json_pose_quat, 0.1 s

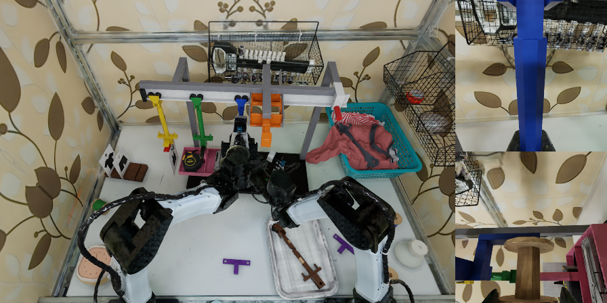R 423 21 183, 82 56 8, 2 11 -99, 49. L 451 21 280, 100 -8 0, -8 -100 0, 14. Camera -115 49 881, 62 2 -78, 0 -100 -2
{"right": {"position": [0.423, 0.021, 0.183], "rotation": [0.663, -0.587, 0.339, -0.317], "gripper": 0.049}, "left": {"position": [0.451, 0.021, 0.280], "rotation": [0.029, 0.707, -0.029, 0.706], "gripper": 0.014}}

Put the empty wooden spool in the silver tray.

{"right": {"position": [0.423, 0.020, 0.183], "rotation": [0.665, -0.588, 0.336, -0.315], "gripper": 0.006}, "left": {"position": [0.450, 0.021, 0.280], "rotation": [0.029, 0.706, -0.029, 0.707], "gripper": 0.000}}
